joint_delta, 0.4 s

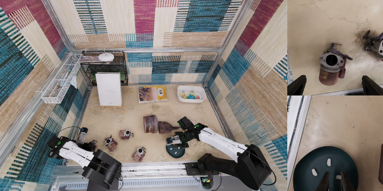R joints 30 67 34 -46 -26 -69, 136 -143 55, -8 47 -88, 98 20 2, 18. L joints 65 59 41 -65 25 73, 132 421 99, 41 -7 -91, -17 -99 -1, 89. Camera -111 54 895, 63 -1 -78, -3 -100 -1

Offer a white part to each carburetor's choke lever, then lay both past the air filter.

R502497494492482496499 L497504502491505500500
